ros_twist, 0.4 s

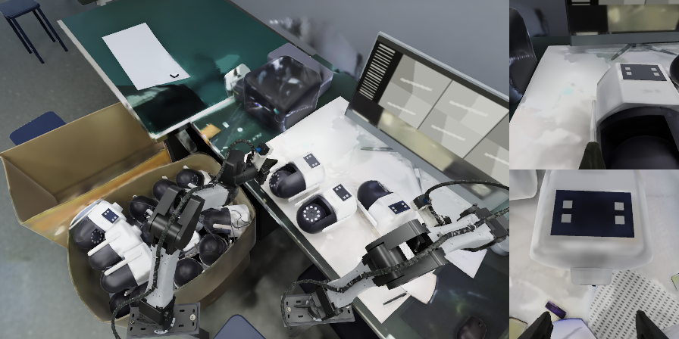R 173 -545 136, 48 14 -87, 34 -94 4, 67. L 462 -145 131, 47 -86 -22, -88 -48 1, 0. Camera -126 -44 981, 55 -3 -83, -7 -100 -1

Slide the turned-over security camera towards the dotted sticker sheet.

right_twist: {linear: {x: 0.023, y: 0.010, z: -0.047}, angular: {x: 0.02, y: 0.00, z: 0.00}}
right_gripper: {position: 0.068}
left_twist: {linear: {x: 0.000, y: 0.000, z: 0.000}, angular: {x: 0.00, y: 0.00, z: 0.00}}
left_gripper: {position: 0.000}
